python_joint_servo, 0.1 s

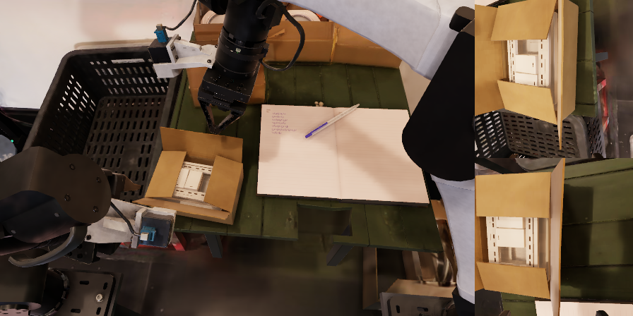R joints 48 126 124 -83 -19 -33, 257 56 146, -19 28 -94, 97 -12 -23, 54. L joints -78 42 41 -65 -24 28, 102 163 140, 48 -29 -83, -85 10 -52, 47. Camera -65 -11 550, 52 7 -85, 8 -100 -4
right.servo_j([0.839, 2.206, 2.171, -1.455, -0.326, -0.576])
right.gripper.move(0.054)
left.servo_j([-1.364, 0.728, 0.713, -1.128, -0.423, 0.486])
left.gripper.move(0.047)

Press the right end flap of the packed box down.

right.servo_j([0.846, 2.210, 2.170, -1.463, -0.320, -0.564])
left.servo_j([-1.441, 0.660, 0.657, -1.130, -0.474, 0.438])
